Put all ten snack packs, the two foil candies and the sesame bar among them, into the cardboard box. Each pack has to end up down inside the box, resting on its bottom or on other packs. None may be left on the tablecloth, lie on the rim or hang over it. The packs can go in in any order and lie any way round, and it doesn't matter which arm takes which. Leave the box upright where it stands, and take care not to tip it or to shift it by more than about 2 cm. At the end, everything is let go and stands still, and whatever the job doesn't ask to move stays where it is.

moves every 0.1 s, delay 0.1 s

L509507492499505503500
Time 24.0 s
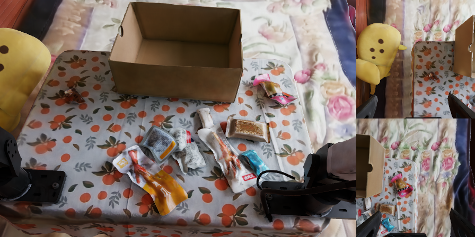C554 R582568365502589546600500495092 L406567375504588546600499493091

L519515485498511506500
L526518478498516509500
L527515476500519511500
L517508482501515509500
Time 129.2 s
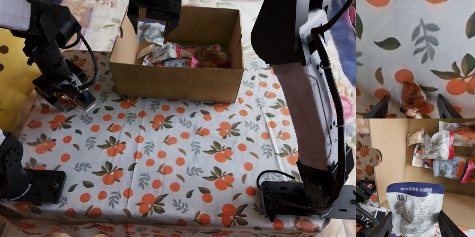C554 R484600380480597513598520499058 L430641362500600501437501422062

R500540510496506492500 L499508497497500501495
R500546506495506491500 L500508497497500501494
R501533504497505493500 L500508497497500501494
R501533502497504493500 L500508497497500501494
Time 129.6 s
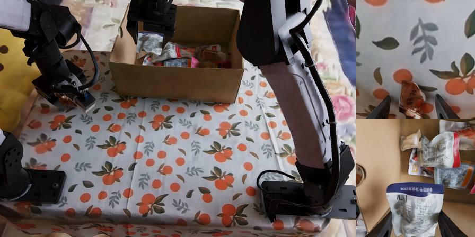C554 R483611383486599510599514495058 L430641362500600501437500422055

R502538501496503492500 L501508498497500501494
R502541501495503492500 L501508498497500500494
R501542501495502492500 L501508498497500500494
R501537501496502493500 L502508499497500500494
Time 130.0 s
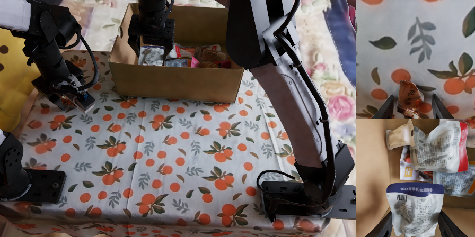C554 R483622383493600503600507493058 L429641362499600500437499422046

R500529501498502495500 L502508499498500500494
R500523502499502496500 L502508499498500499494
R500513502501502497520 L503508499497500499494
R500509501501502498520 L503508499497500499494
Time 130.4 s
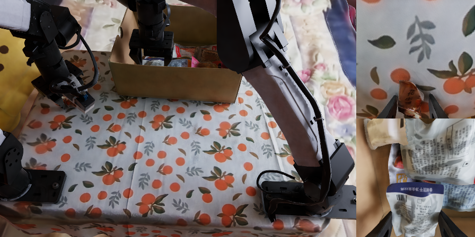C554 R483631382498600499600502492063 L429641362498600500437499422038

R500506502502501498511 L503508499497500499494
R500505501 L503508499497500499494
R501505501 L503508498497500499494
R501505501 L503508498497500499494
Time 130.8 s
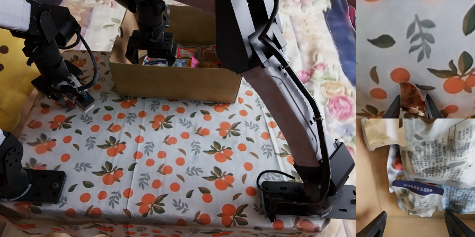C554 R483631383498600499600502492077 L429641362498600500437499422030

R501505500 L504508498497500499494
R501505499 L504508498497500499494
R502505498 L504508498497500499495
R502505498 L503508498497500499507
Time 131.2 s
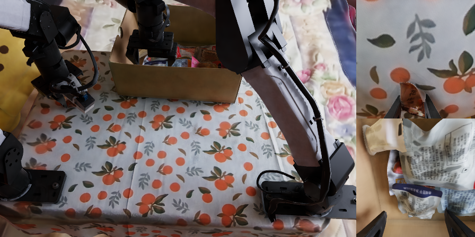C554 R484632384499600501600502491077 L429641362498600501437499422027

R502504498 L503508498497500499500
R501502499 L504508498497500499500
R501487499501500502500 L504508498497500499500
R500472499503500504500 L504508498497500499500
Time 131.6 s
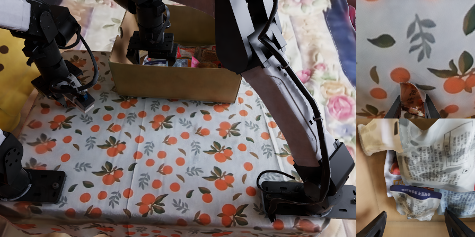C554 R484633384499600501600501491077 L429641362498600501437499422027

R500457499506500507500 L503508498497500499500
R499442500508500509500 L503508498497500499500
R498430501510500511500 L504508498497500499500
R497441502509500510500 L503508498497500499500
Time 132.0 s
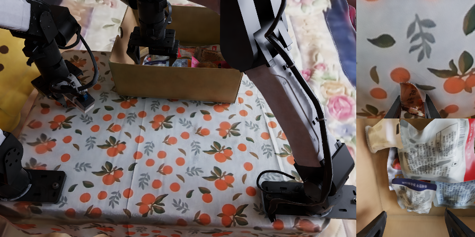C554 R484627383497600503600503491077 L429641362498600501437499422027

R503443501508500509500 L503508498497500499500
R509442500508500508500 L504508498497500499500
R513435498508500508500 L504508498497500499500
R511444499507499507500 L503508498497500499500
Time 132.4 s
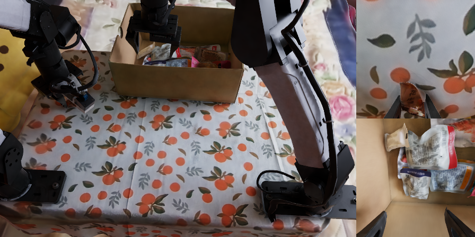C554 R485616382493599508599508491077 L429641362498600501437499422027

R520452499505499505500 L503505498497500499500
R528457499503499502500 L504501498497500499500
R537455496501499501500 L504498498497500499500
R527460498503498502500 L504498499
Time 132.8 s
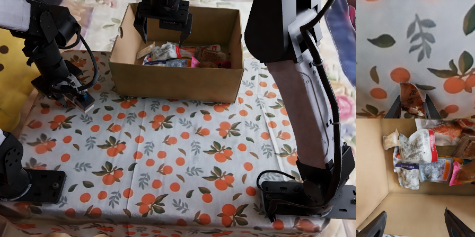C554 R495606380495600506599506489077 L429641362498600501437499422027

R527464498504498503500 L504491501
R532469494503497502500 L505483502
R542471490501497501500 L506476506
R533474492502498501500 L507478511503500497500
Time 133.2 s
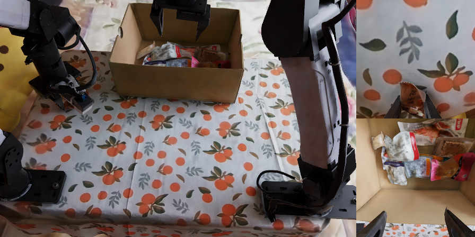C554 R502601380495600506599505489077 L428639359497600496437495422027

R532476492502497502500 L509473512504498497500
R536478490502497501500 L510468510502497498500
R543477490502497501500 L511462512503495498500
R532477493503497502500 L510470513504495498500
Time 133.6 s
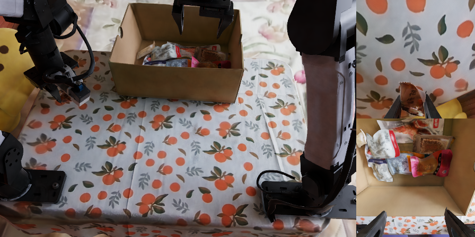C554 R516598377498600504599503488077 L428630360497600496439495421027

R531477492503496502500 L513472513504494498500
R535480489503496502500 L516469511502493498500
R542479488503497502500 L519464513503491498500
R531479490504497502500 L516473513503492498500
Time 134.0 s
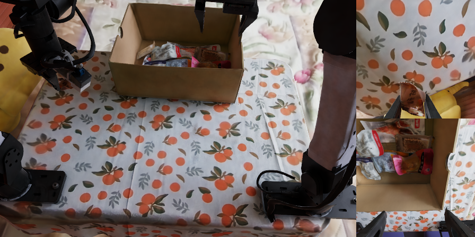C554 R526596376498600504599502488077 L430623362497600497442496419027

R530479491504496502500 L518476512502491498500
R534482489504496502500 L521475512500490498500
R542482488504497501500 L525473515500489498500
R530481490504496502500 L521482513500491499500
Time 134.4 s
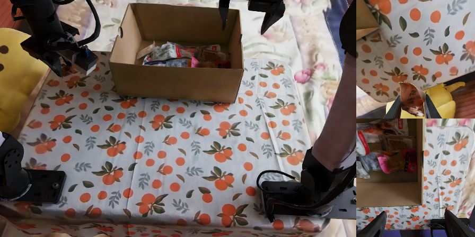C554 R537593374498600505599502487077 L434614365498600499448498414027

R529481490505495502500 L522484513500490499500
R534484489505495501500 L525483513499490499500
R539483488505496501500 L528481516500489499500
R529483490506496501500 L524486513500491499500
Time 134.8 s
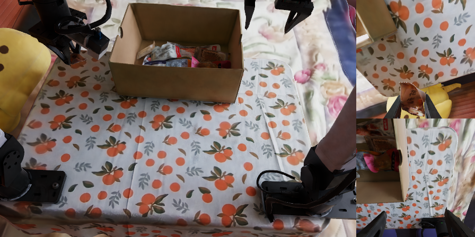C554 R550590371499600508599502487077 L441607369498600499456498410027

R523484490505495501500 L522489512500491499500
R520487490504495500500 L520491510499492499500
R520487491504496500500 L520492510499494499500
R518487491504496500500 L519494509499495499500
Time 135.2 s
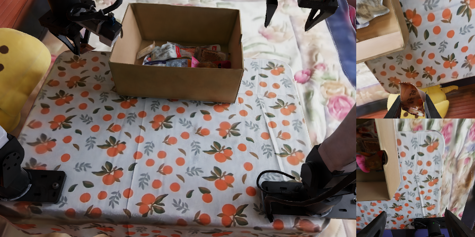C554 R557589370499600510599502488077 L445604372498600500462499408027

R515488491504497500500 L517495508499496499500
R512489491504497500500 L516496506499496499500
R510489491504497500500 L515496505499496499500
R510489492504497500500 L514497505499497499500
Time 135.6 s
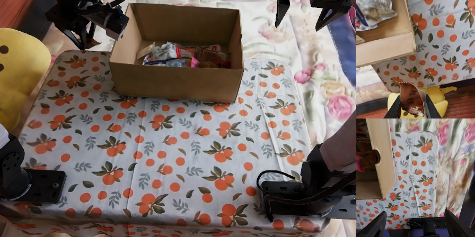C554 R562588369499599511599502489077 L448602373498600500465499406027

R510489493504498500500 L514497505499497499500
R510489493504498500500 L514497505498497499500
R507490493503498501500 L513498504
R504490494503498501500 L511500503
